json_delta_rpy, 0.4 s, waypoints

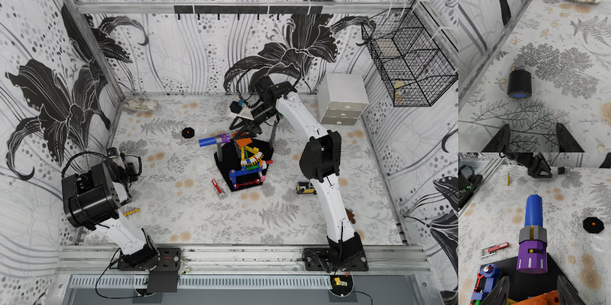R 405 24 168, -26 79 -55, 96 25 -10, 49. L 339 462 23, 78 23 -58, 29 -96 2, 45. Camera -125 39 903, 52 1 -86, 0 -100 -1

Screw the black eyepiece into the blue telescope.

{"right": {"position": {"x": 0.1, "y": 0.6, "z": 2.4}, "rotation": {"roll": 0.2, "pitch": -0.4, "yaw": -0.3}, "grip": 0.55}, "left": {"position": {"x": 19.2, "y": 19.6, "z": 8.8}, "rotation": {"roll": 2.1, "pitch": -4.6, "yaw": 4.1}, "grip": 0.50}}
